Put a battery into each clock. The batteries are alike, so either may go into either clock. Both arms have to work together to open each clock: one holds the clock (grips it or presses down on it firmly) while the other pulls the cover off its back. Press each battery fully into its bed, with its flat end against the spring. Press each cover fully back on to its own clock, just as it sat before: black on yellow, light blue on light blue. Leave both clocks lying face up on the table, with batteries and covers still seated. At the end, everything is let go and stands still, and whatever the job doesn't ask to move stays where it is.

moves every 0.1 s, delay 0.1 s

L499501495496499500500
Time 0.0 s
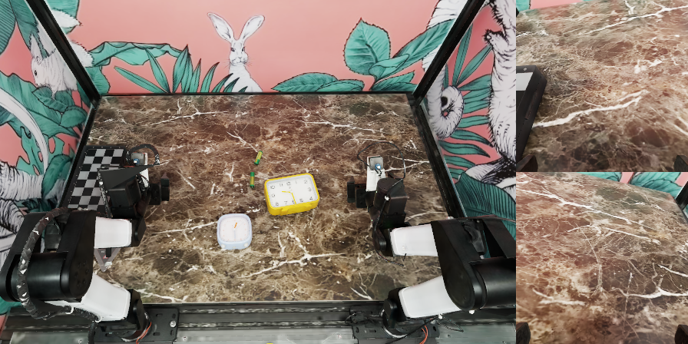C558 R581693366511542590598479497096 L423696368491548587599513502096

L499502491493498500500
L503486485493496500500
L507468482496494500500
L524460472499493499500
L536464462500492498500
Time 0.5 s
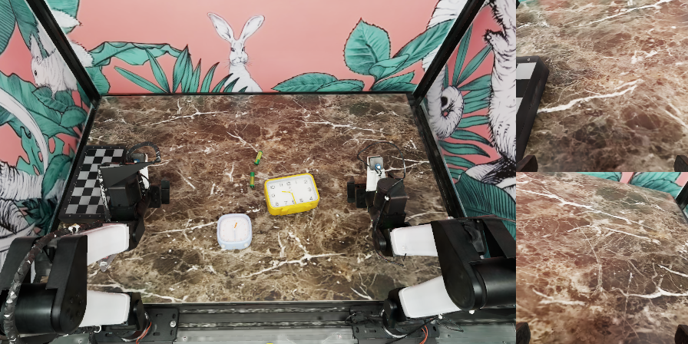C558 R581693366511542590598479497096 L426691363490552585599514503096

L542480454498493498500
L538492450496491498500
L530502451495489499500
L526504453496489500500
L523501457498488500500
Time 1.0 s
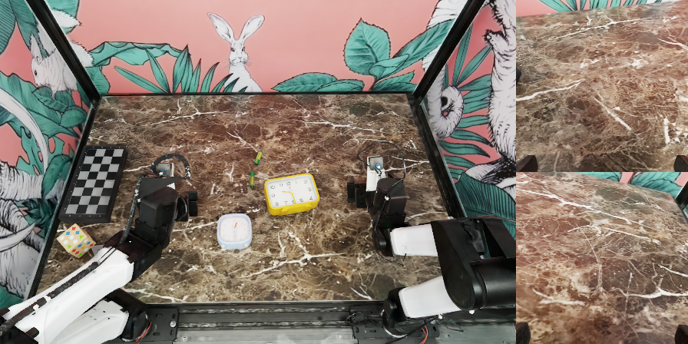C558 R581693366511542590598479497096 L449680347495551586600509500096

L523494461501488499500
L527489463504489497500
L529489462504489497500
L534493460504490496500
L538495459504490494500
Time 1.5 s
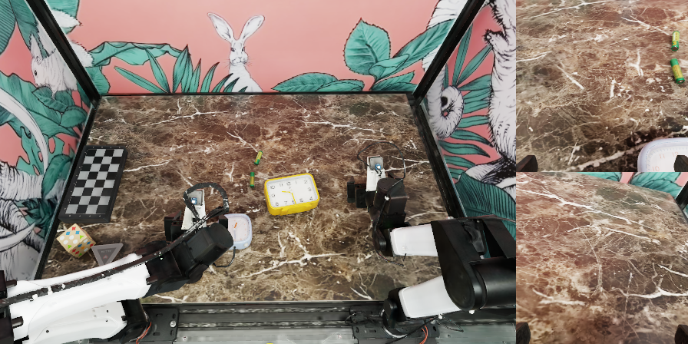C558 R581693366511542590598479497096 L469681330497553584600507499096

L539509463504491491500
L538522467504492488500
L519527480503493493500
L507523491503495497500
L500508500504496498500
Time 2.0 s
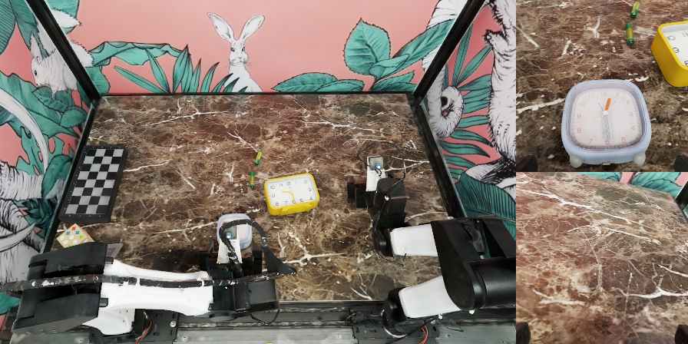C558 R581693366511542590598479497096 L487690315499555583600501501096

L498500502504497499500
L496497503504498500500
L495497502504499502500
L494497502504499503500
L494497502504499504500
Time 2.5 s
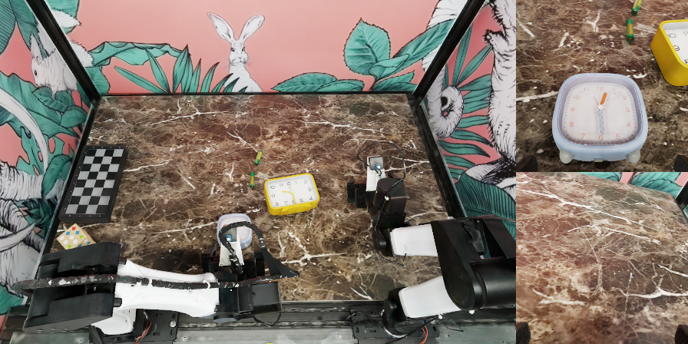C558 R581693366511542590598479497096 L488692315499555584600496504096

L494497502504500504500
L495498501503500504500
L497498500502500502500
L497500500
hold
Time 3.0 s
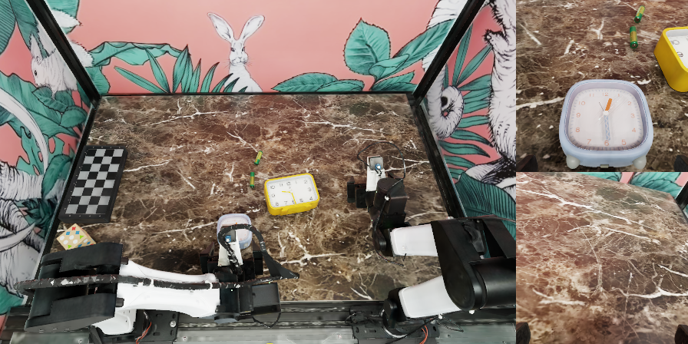C558 R581693366511542590598479497096 L487691316497552585600498504096

hold
hold
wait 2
L505503502500501498500
L510506504500502495500
L511512506500503493500
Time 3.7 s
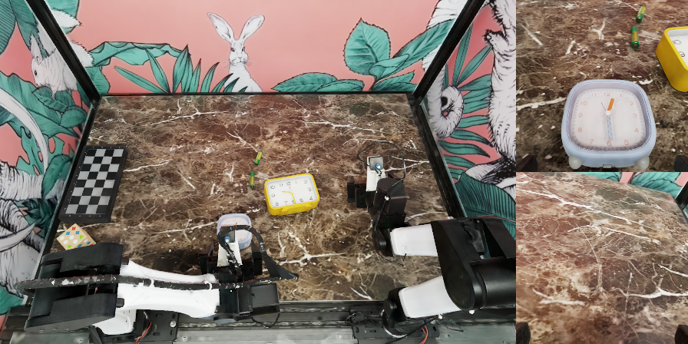C558 R581693366511542590598479497096 L486692316497552586600498504096

L511517509500504493500
L505517508500503496500
L501514507499502498500
L504507504
L505503503
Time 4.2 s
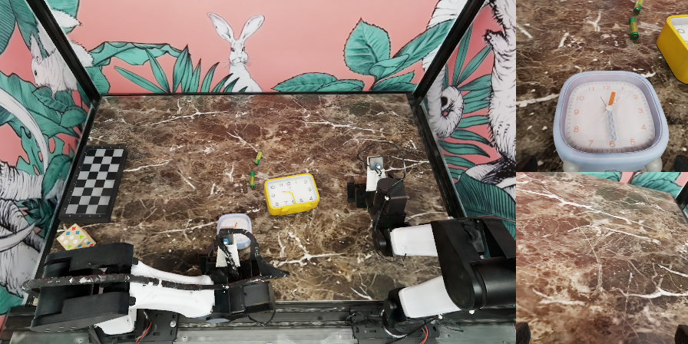C558 R581693366511542590598479497096 L486698317501551586600497500096

L506502503
L504503504498500499500
L503506506498498500500
L502508507498498502500
L503508507498497502500
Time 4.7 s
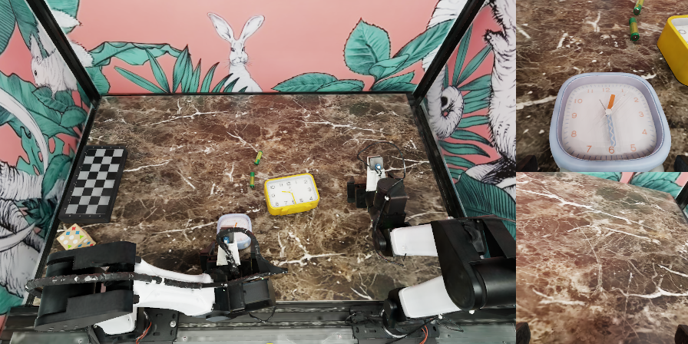C558 R581693366511542590598479497096 L485699318500550586600498501096

L506505508498497500500
L507502507498497499500
L507501506498498498500
L506500504
L506500502
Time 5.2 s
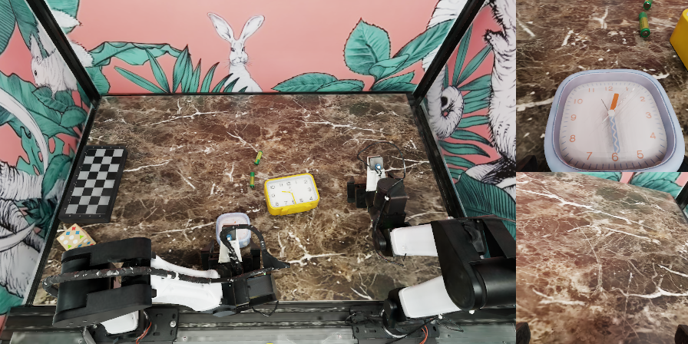C558 R581693366511542590598479497096 L485701321495551586600501504096

L506500502
L507500502
L507500502
L506500501
L504499500499500499474
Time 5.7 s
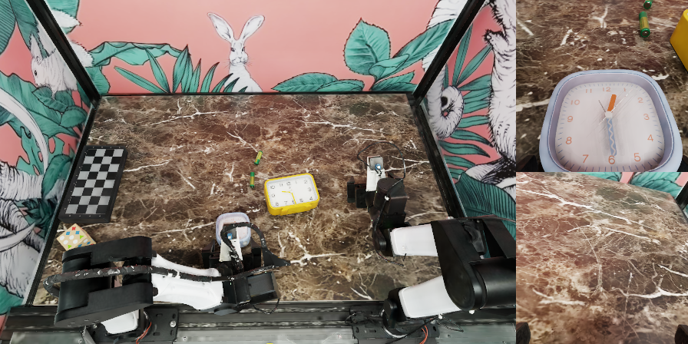C558 R581693366511542590598479497096 L486701321496552585600501505096

L502500500500500500474
L501500500500500500485
L500500500500500500485
L499500500500500500485
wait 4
L497498499499500503490
L494496498498501505490
L499490496494505504490
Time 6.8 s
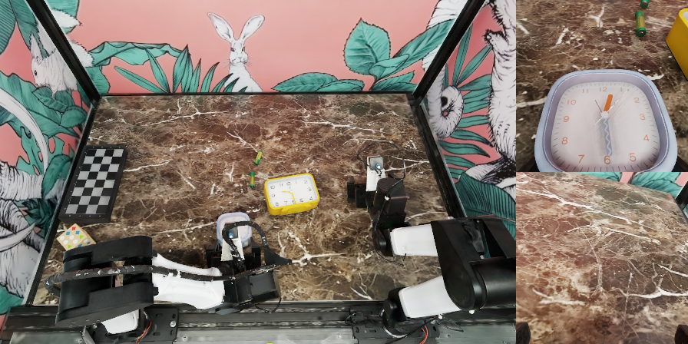C558 R581693366511542590598479497096 L487701321496552585600500505086

L505485493491509503490
L507483488483522502490
L507483485477534502490
L498486482472543505490
L493491477470548509490
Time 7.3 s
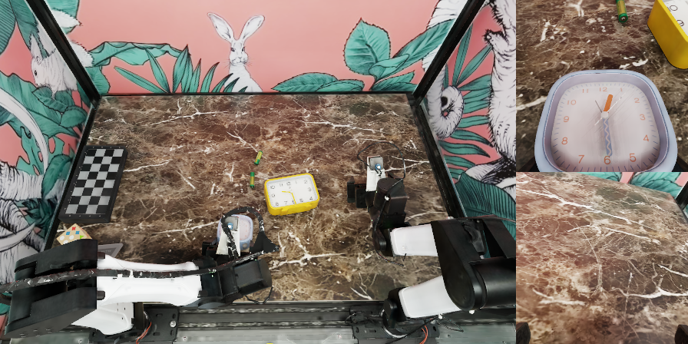C558 R581693366511542590598479497096 L486696319510567574599501486086

L494494475470553514490
L493495472470555516490
L497489476471556518490
L501481479472557517490
L501483483476556522490
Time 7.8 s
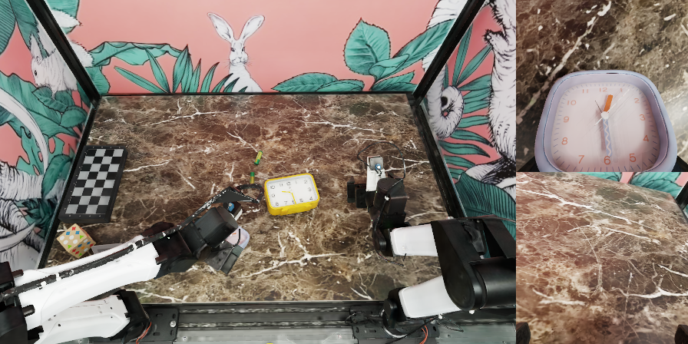C558 R581693366511542590598479497096 L481691316525591533578501438086

L495487486479555527490
L493489487484555532490
L492488490487555534490
L495489491492554535490
L498490490495554536490
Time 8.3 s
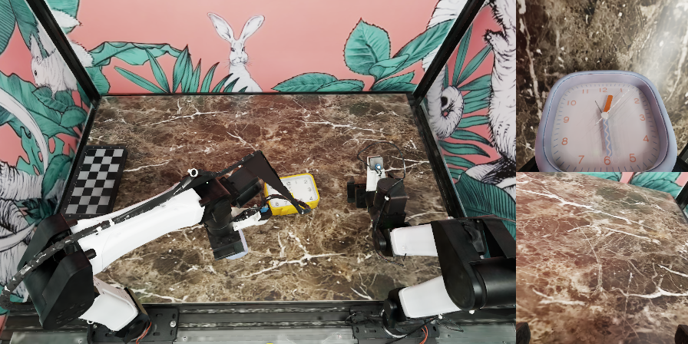C558 R581693366511542590598479497096 L483686317500600502525502403086

L501492489499550534490
L502493491502545532490
L503496490504537525490
L505497490505530520490
L504498490504521514490
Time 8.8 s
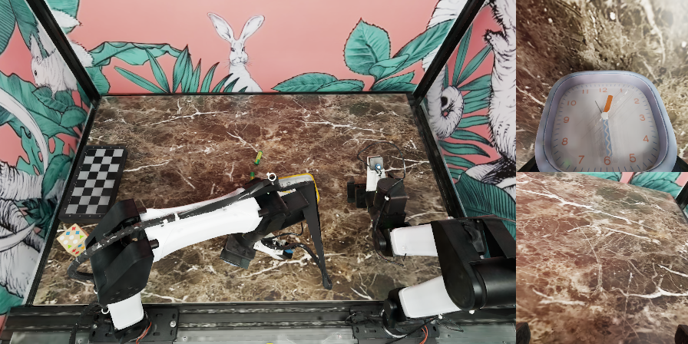C558 R581693366511542590598479497096 L488686314468594513466501406086

L503498492502515510490
L500497495501509506490
L497496497501505505490
L497495498501503504490
L497496497500502503490
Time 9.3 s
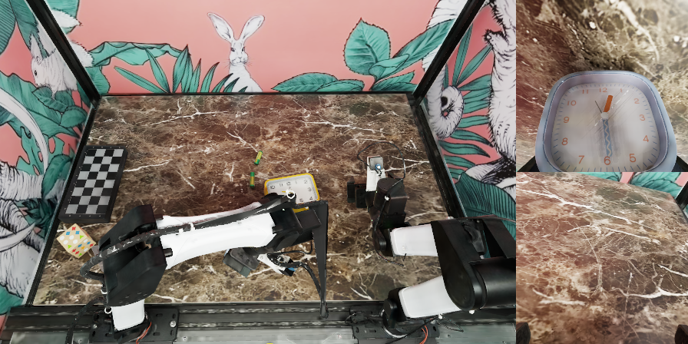C558 R581693366511542590598479497096 L490687312464591520453501412086

L499498497
L501501497500502501490
L501507497
L500512498
L498513497500501502490
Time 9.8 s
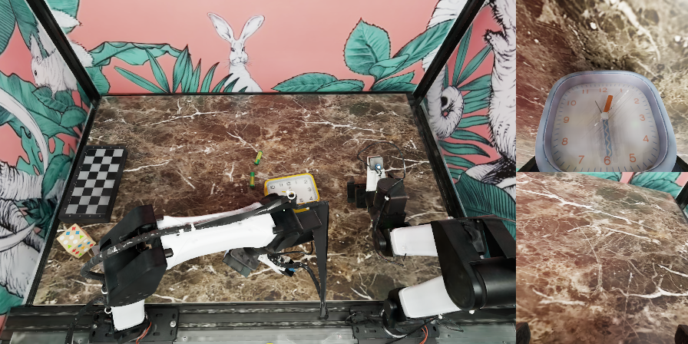C558 R581693366511542590598479497096 L491687312464591521452501412086

L495512496499501504490
L496508497500501503490
L496505497
L496504497500501502514
L497503496500501502512
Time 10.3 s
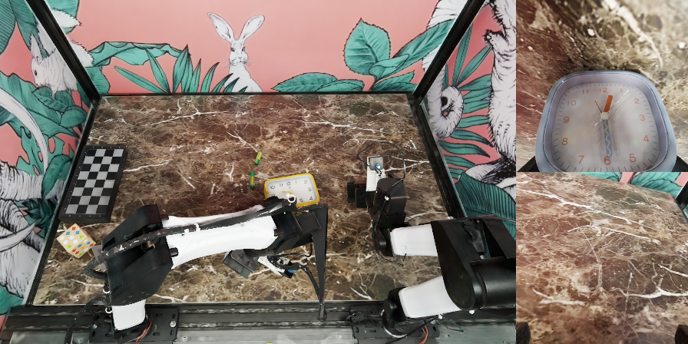C558 R581693366511542590598479497096 L490690312463591521451501413086

L497503496500501502509
L497503496
L497503497
L498502498
L498498497
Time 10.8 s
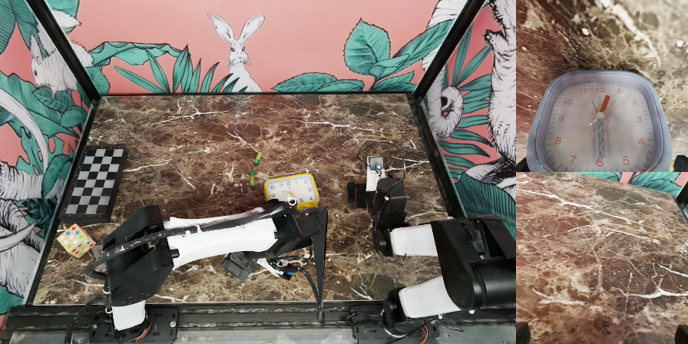C558 R581693366511542590598479497096 L490690312462590522450500413095

L497493496
L496481496
L494469497499499501500
L498466500
L502467503500498498500
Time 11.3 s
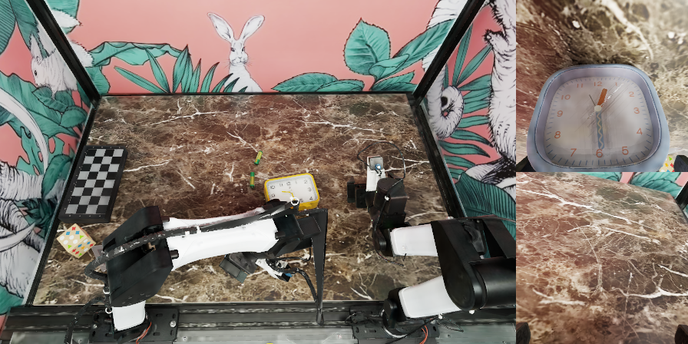C558 R581693366511542590598479497096 L489688311460589522450498414095

L500476502
L497483501
L506491497494499489500
L516496495488501479500
L519493496481503465500
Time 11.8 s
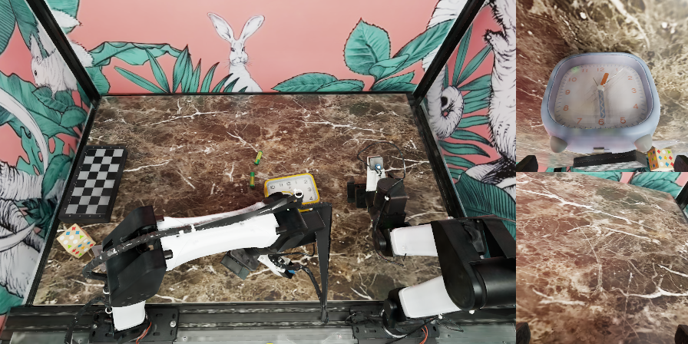C558 R581693366511542590598479497096 L491683311463591520450498414095

L518489499477504454500
L514484503475505448500
L515481503474507444500
L515483502475508444500
L514485500477509445500
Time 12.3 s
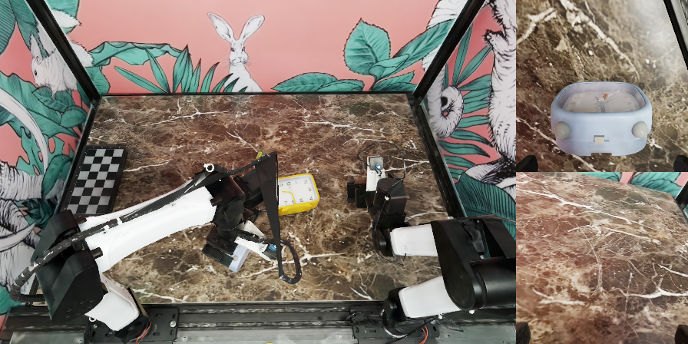C558 R581693366511542590598479497096 L488682312511599492452498412095

L511487497477508446500
L509485496478507446500
L506485498478504448500
L504487500479502450500
L503494502484501463500
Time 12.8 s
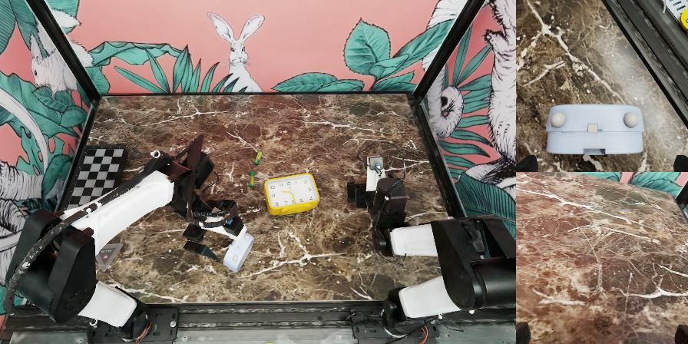C558 R581693366511542590598479497096 L484684313559572464451496413095

L501498503490500475500
L504492503497500483500
L505489502499500488500
L504489501499499491500
L503490501498498493500
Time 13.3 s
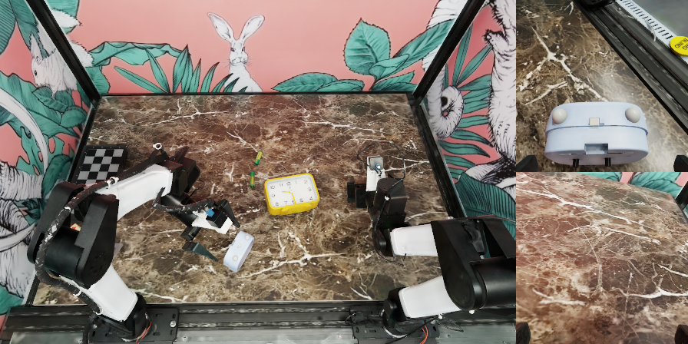C558 R581693366511542590598479497096 L484686314572555457449498414095

L502490501497498494500
L502491501497498494500
L502492501497498495500
L502494501498498497500
L502496501
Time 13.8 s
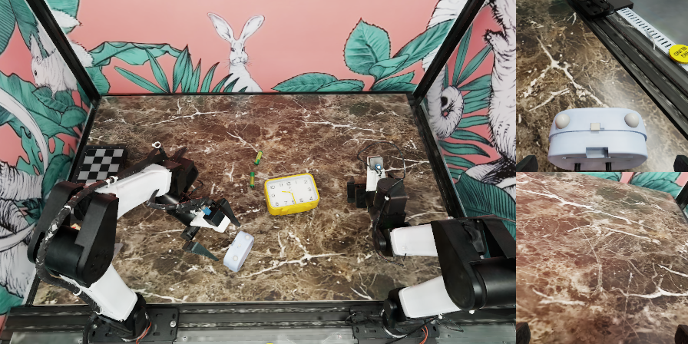C558 R581693366511542590598479497096 L484684314575550456450499413095

L501498502
hold
hold
hold
L505502504503499499500
L510504507506498498500
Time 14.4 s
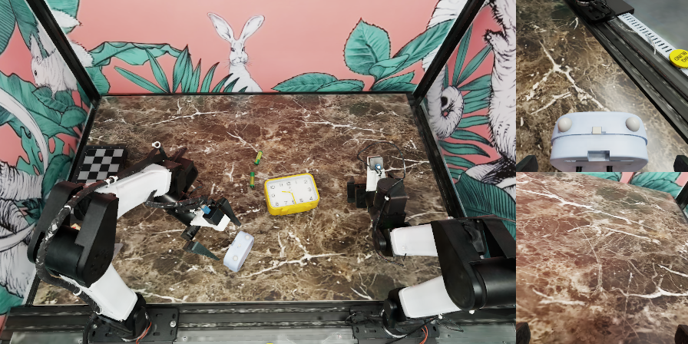C558 R581693366511542590598479497096 L484684314576549457451499413095

L516506505508497497500
L519508500509497496500
L516506493507499497500
L512503492506500498500
L507500497504500498500
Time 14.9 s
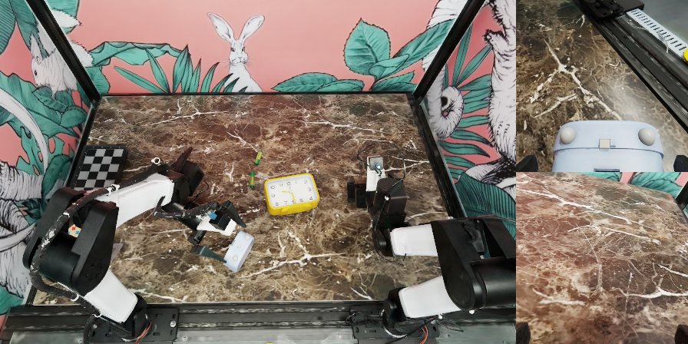C558 R581693366511542590598479497096 L488687313578550461453504412095

L505500498504500499500
L504499499503500499500
L503499498503500499500
L503500497503501499500
L503502497502502499500
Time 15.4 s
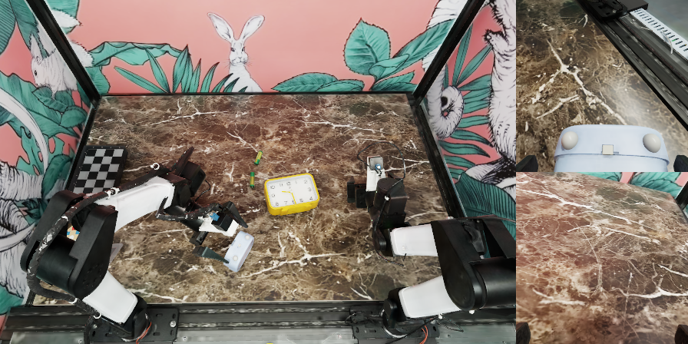C558 R581693366511542590598479497096 L489687313578550462455504411095

L504506497500502500500
L504510498497502501500
L503512498496502502500
L502513498495501502500
L502508500
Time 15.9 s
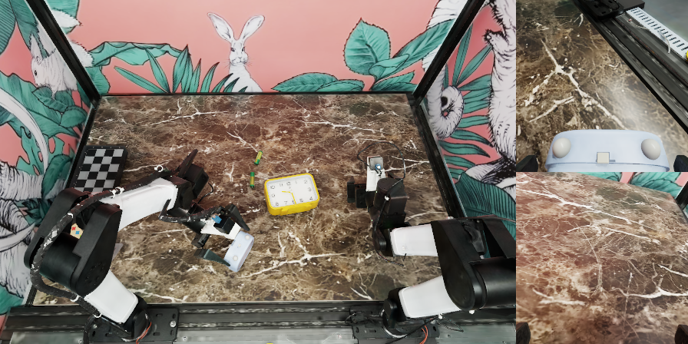C558 R581693366511542590598479497096 L490689312577550460453502412095

L502504501
L502504501
L502504501
L502504501
L502502501
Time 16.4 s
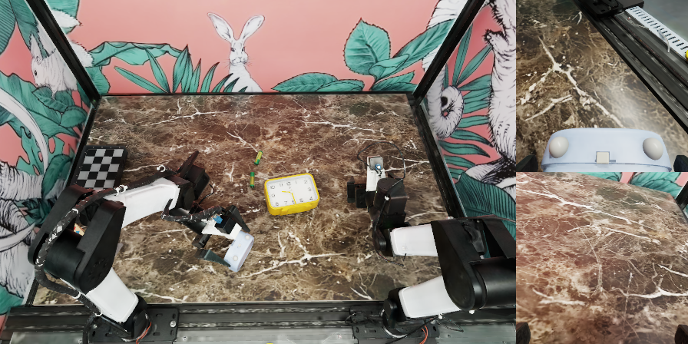C558 R581693366511542590598479497096 L490690312577550459453501412095

L501500501500501500474
L501499501501500500474
L501499501501500500481
L500499501501500500481
L500499501501500500481
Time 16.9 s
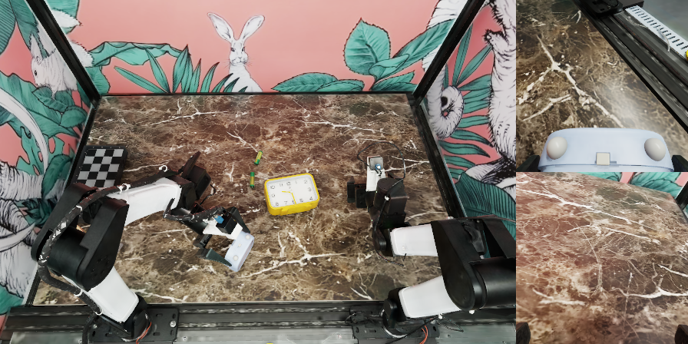C558 R581693366511542590598479497096 L491691312576550459453500412090

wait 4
L498497498499500502490
L495495495497500504490
L491492497499499511490
L487489500501497518490
L481492511511493532490
L476499520519490545490
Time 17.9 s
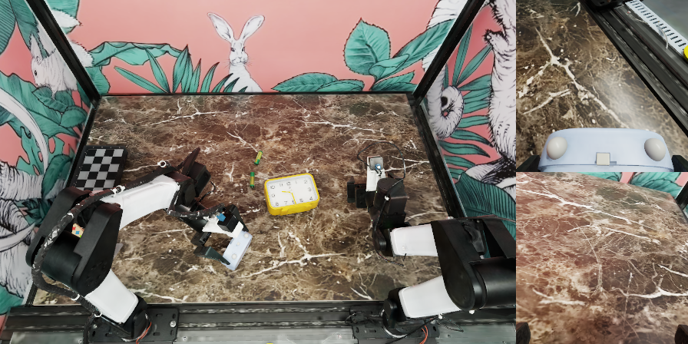C558 R581693366511542590598479497096 L489688313572557461454497411090

L472506524523489553490
L469510526523487556490
L465515529523485557490
L462516531524485558490
L462521534524485559490
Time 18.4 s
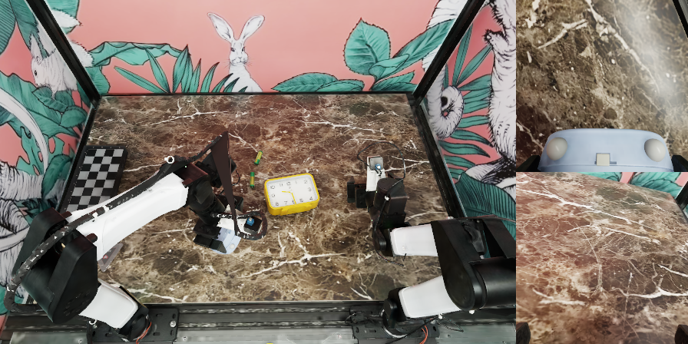C558 R581693366511542590598479497096 L485687320529595487461499408090

L462524535524486559490
L466523532521488553490
L471520529519491546490
L480514522513494531490
L489511516509496519490
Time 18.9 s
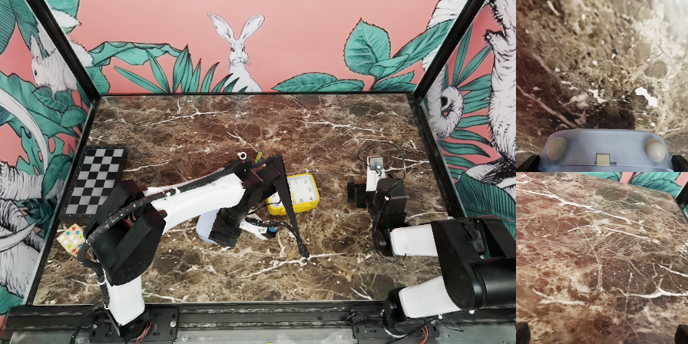C558 R581693366511542590598479497096 L480698329470595506472497404090

L491503510506498511490
L491500507504499508490
L490499504503500508490
L490499503503501507490
L491502504503501507490
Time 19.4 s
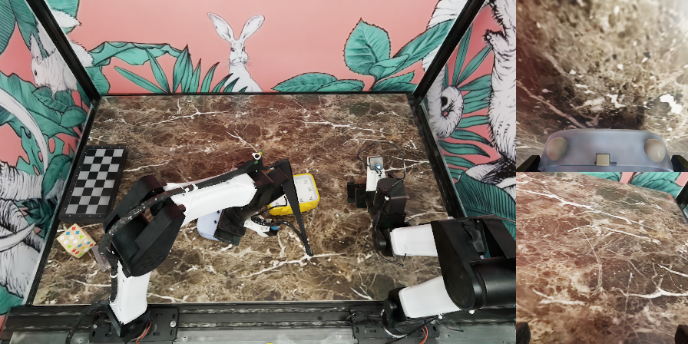C558 R581693366511542590598479497096 L480700332463593509476499403090

L492505505503501506490
L493510504502501505490
L494515503502501504490
L493515502502500505490
L490514500501500506490
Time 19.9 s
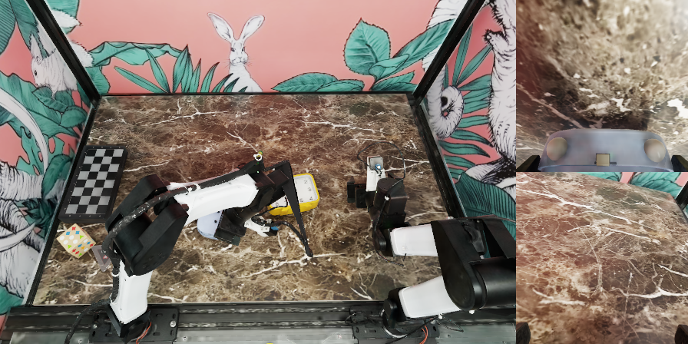C558 R581693366511542590598479497096 L480701332462592510475500403090

L490510500501500505490
L491507500501501505490
L492505500501501504514
L492504500501501504507
L492504500501501504506
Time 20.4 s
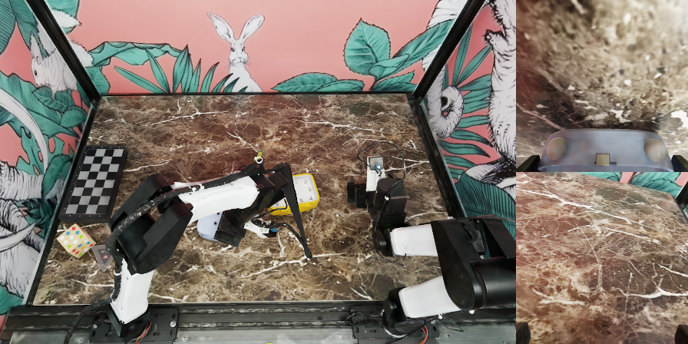C558 R581693366511542590598479497096 L480703332461592510476500403093

L492504500501501504500
L494504500501501503500
L496503501
L498502501
hold
